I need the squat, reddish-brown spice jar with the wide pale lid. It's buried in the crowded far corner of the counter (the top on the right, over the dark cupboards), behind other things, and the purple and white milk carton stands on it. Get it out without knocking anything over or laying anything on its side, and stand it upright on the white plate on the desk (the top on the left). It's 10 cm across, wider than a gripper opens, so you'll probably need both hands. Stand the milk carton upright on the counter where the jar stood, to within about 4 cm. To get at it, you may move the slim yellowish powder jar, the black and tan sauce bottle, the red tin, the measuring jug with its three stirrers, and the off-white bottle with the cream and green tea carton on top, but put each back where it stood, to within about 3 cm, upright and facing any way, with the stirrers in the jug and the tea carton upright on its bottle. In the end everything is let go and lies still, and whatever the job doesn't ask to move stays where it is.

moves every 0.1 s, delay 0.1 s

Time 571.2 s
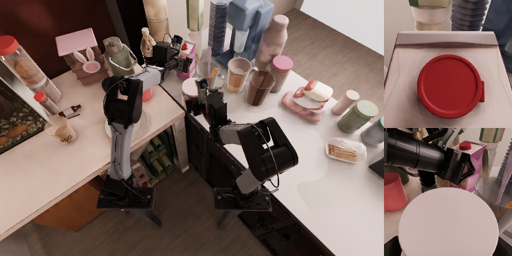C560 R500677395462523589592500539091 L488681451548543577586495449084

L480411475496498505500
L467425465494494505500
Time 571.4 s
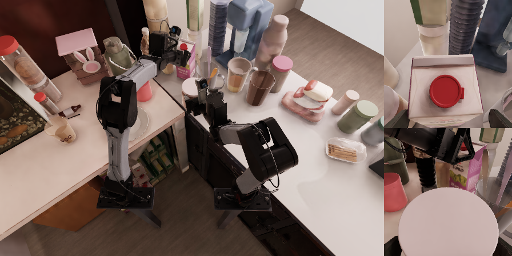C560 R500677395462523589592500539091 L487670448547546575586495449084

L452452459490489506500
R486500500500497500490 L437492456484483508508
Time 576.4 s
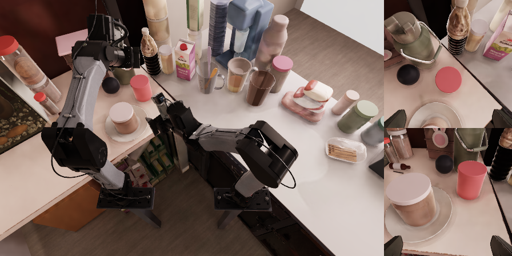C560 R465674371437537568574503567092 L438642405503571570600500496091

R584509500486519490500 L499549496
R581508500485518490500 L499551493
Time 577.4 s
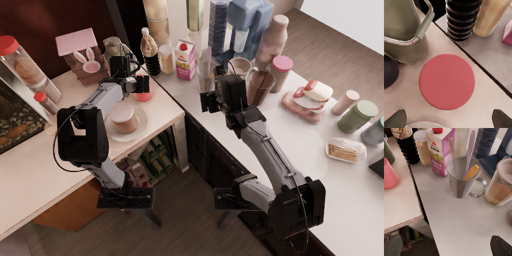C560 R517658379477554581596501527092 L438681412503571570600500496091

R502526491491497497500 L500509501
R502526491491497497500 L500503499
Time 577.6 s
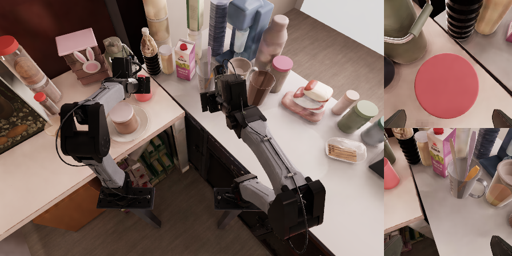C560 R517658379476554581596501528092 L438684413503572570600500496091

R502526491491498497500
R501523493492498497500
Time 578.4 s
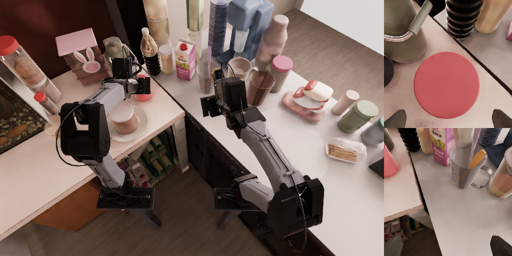C560 R518663377476560576595500530092 L438684413503572569600500496091

hold
hold
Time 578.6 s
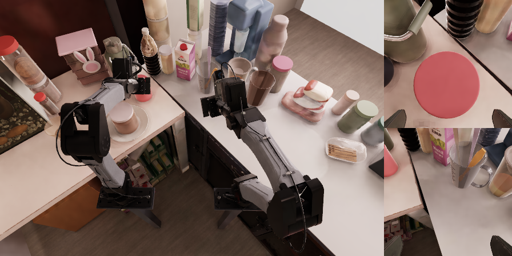C560 R518664377476561576595500530092 L438685413503572569600500496091

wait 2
L499505506
L499510513
L499518518
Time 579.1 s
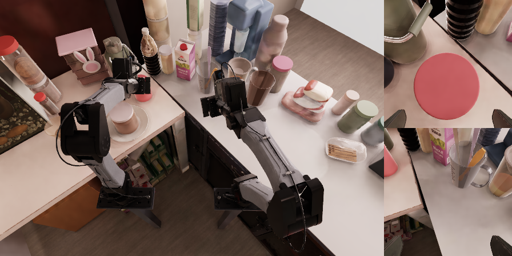C560 R518664377476561576595500530092 L438684413503571570600500496091

L498522521
L498517524
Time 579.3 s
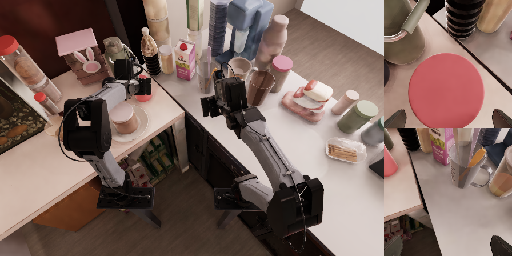C560 R518664377476561576595500530092 L438690416503573569600500495091

L498510527
L498505526
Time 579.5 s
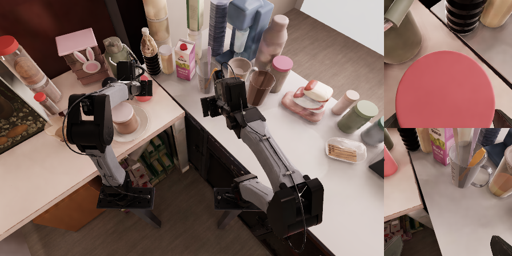C560 R518664377476561576595500530092 L438694418503574568600500495091

L498505524
L497501519
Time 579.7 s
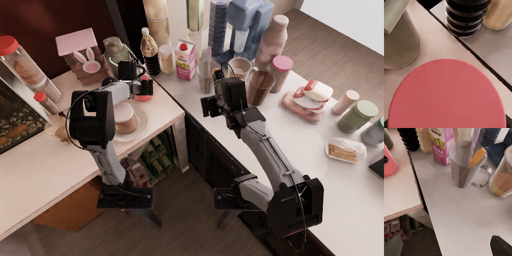C560 R518664377476561576595500530092 L438696421503573568600501495091

L497497514
L497492512
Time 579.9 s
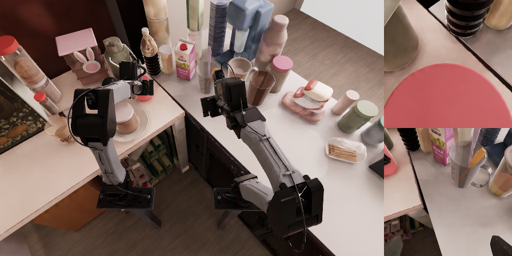C560 R518664377476561576595500530092 L439698422503574567600501495091

L497490512
L497491511503499499460
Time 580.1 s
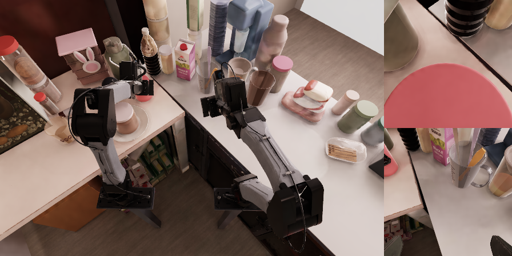C560 R518664377476561576596500530092 L439698422503574567600501495091

L497492511502499499460
L498493509502500499460
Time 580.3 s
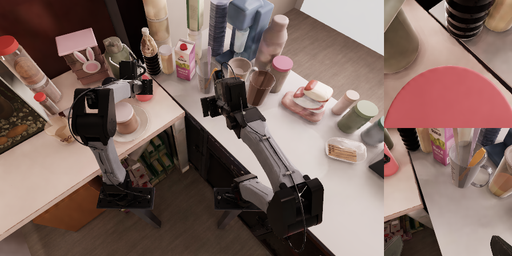C560 R518664377476561576596500530092 L438698423503573568600500495085

L498494507502499500460
L501477505503500500460
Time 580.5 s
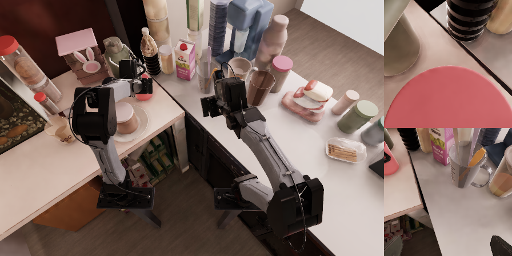C560 R518664377476561576596500530092 L438698424503573568600500496085

L504460506504501500490
L522451508506505499490
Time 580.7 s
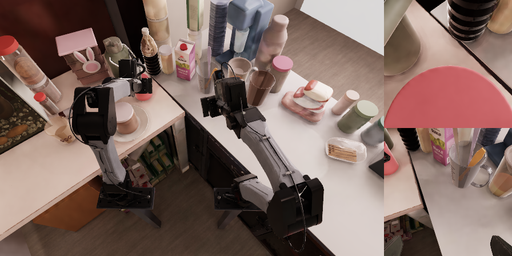C560 R518664377476561576596500530092 L438697424503574567600500496085

L539445509509508499490
L557453506509512499490
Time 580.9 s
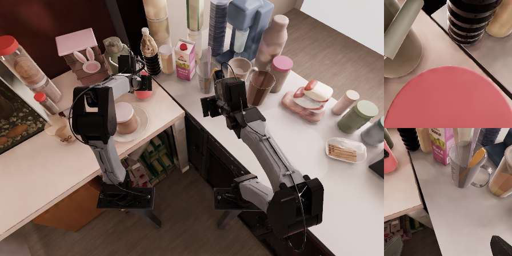C560 R518664377476561576596500530092 L439694426503575566600500495085

L572462502507515499490
L574471499505515499490
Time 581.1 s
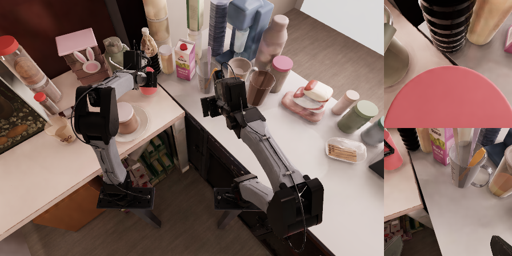C560 R518664377476561576596500530092 L448690427508573568599500488085

L571477499504514499490
L569486500503514499490
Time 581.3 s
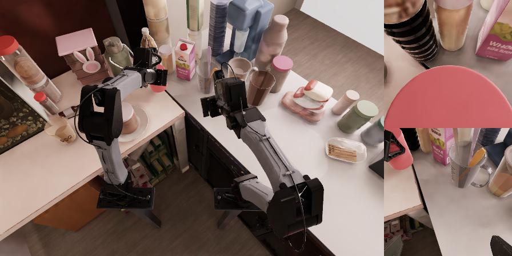C560 R518664377476561576595500530092 L460685427514572568598500479085

L569496499501514500490
L559510498499512500490
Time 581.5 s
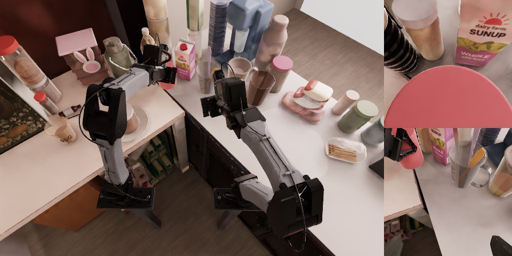C560 R518664377476561576596500530092 L468683428519570569596500473085

L549518498500510500490
L531522498500506500490
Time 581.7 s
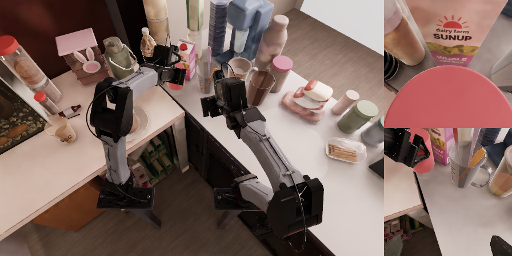C560 R518664377476561576596500530092 L480686428524572566594500466085

L519521499501504499490
L511514497500502500490
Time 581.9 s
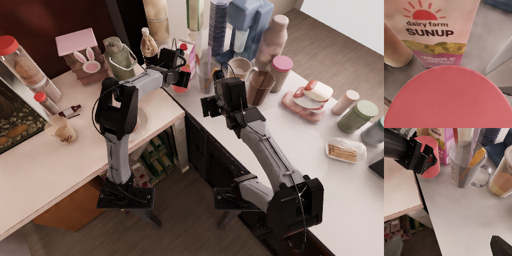C560 R518664377476561576595500530092 L484690429525572565593500463085

L507512493
L505515489497502501490
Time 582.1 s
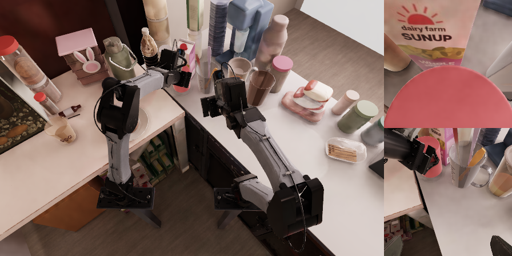C560 R518664377476561576595500530092 L485691430526570566593500463085

L505516488496502501490
L501519489497501501490
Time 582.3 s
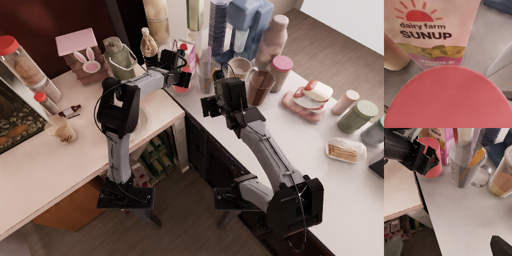C560 R518664377476561576596500530092 L485692430526571566593500463085

L497520491
L498517491498500501514
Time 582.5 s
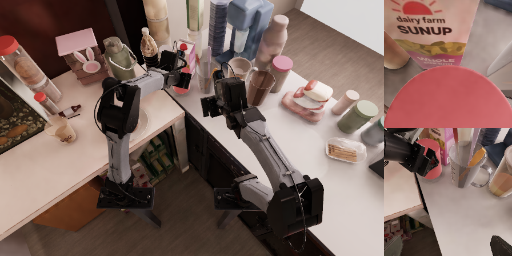C560 R518664377476561576596500530092 L484693430526571566593500463085

L502514491498501501508
L499501485498501500507
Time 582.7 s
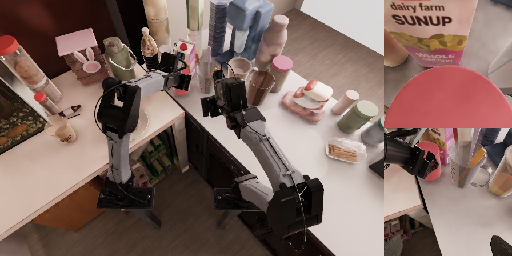C560 R518664377476561576595500530092 L484694429526571565593500463085

L495494476497501501500
L491480466497501501500
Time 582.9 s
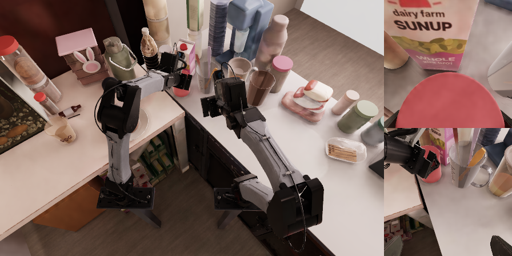C560 R518664377476561576596500530092 L484694429526571566593500463091

L488462460
L488449460
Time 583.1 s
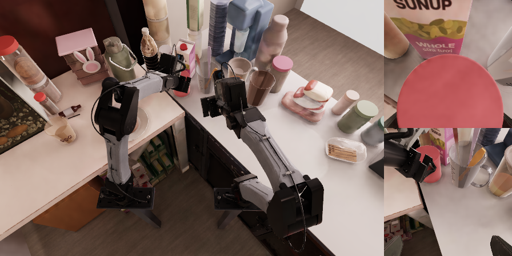C560 R518664377476561576596500530092 L482693424525573563593500463091

L487449459
L489464464
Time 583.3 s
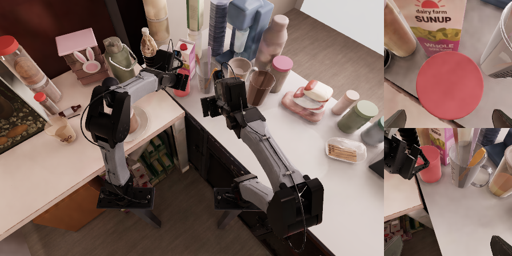C560 R518664377476561576595500530092 L480682419525572565593500463091

L491478469
L495495477
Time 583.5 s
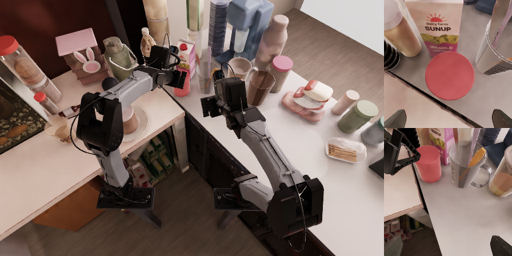C560 R518664377476561576596500530092 L479674415526570566593500463091

L497505482497501501500
L498508485497501501500
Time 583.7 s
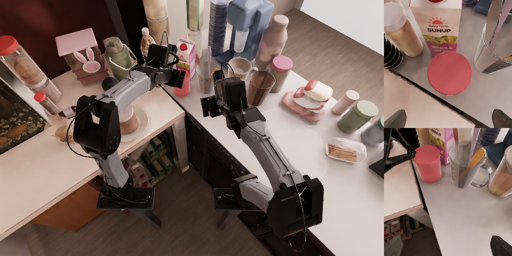C560 R518664377476561576595500530092 L478672414526570566593500463091

L499508486497501501500
L499506487
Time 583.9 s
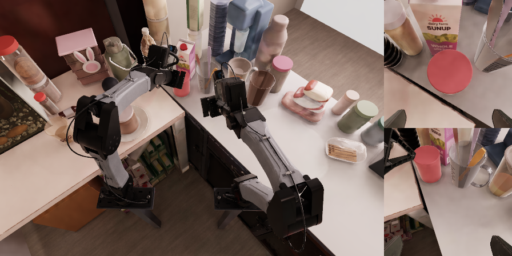C560 R518664377476561576595500530092 L478673414526570566593500463091

L499506487
L500503489
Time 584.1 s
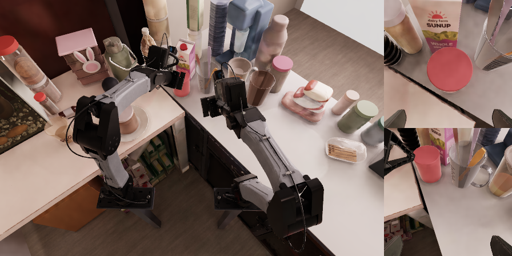C560 R518664377476561576595500530092 L478674413526571565593500463091

L501500493
L501499497
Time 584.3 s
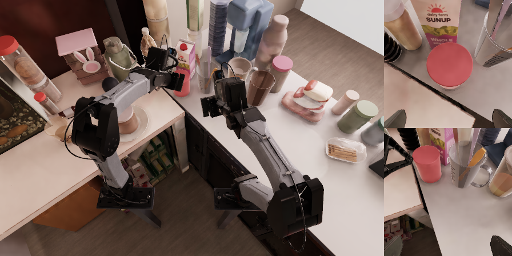C560 R518664377476561576595500530092 L477674411525572565593500463091

hold
L501502499
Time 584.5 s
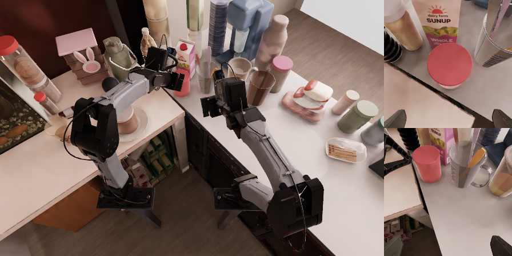C560 R518664377476561576596500530092 L477674411525572565593500463091

L501502499
L501502499
hold
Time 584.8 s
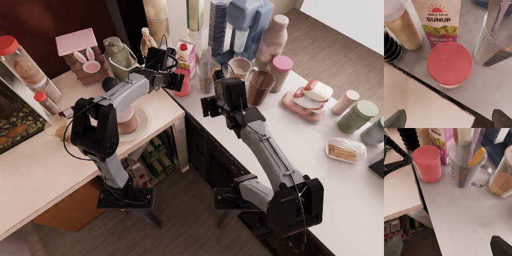C560 R518664377476561576595500530092 L477674411525572565593500463091

hold
hold
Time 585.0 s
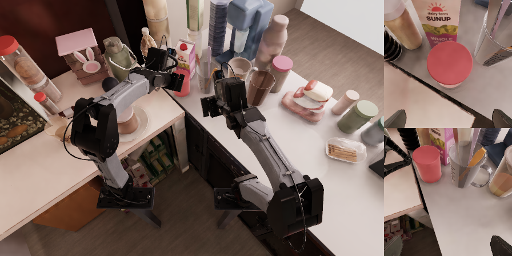C560 R518664377476561576595500530092 L477674411525572565593500463091

hold
hold
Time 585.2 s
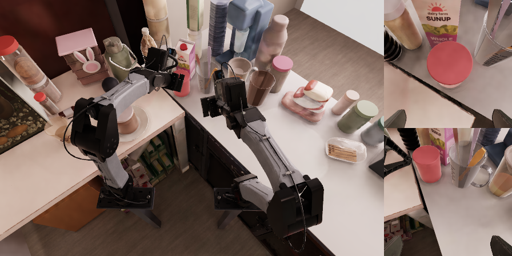C560 R518664377476561576595500530092 L477674411525572565593500463091

hold
hold
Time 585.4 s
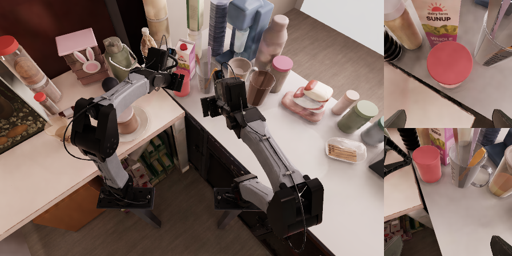C560 R518664377476561576596500530092 L477674411525572565593500463091

hold
hold
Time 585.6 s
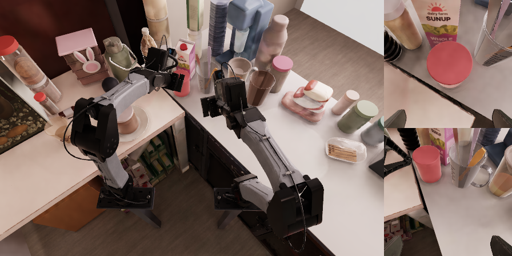C560 R518664377476561576596500530092 L477674411525572565593500463091

hold
hold
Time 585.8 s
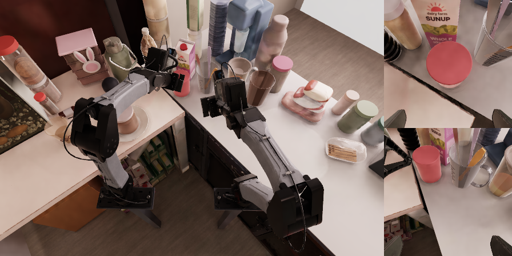C560 R518664377476561576596500530092 L477674411526572564593500463091

hold
hold
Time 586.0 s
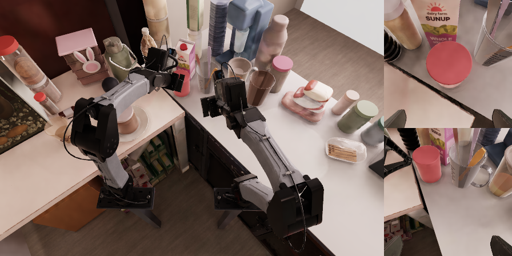C560 R518664377476561576595500530092 L477674411526572564593500463091

done
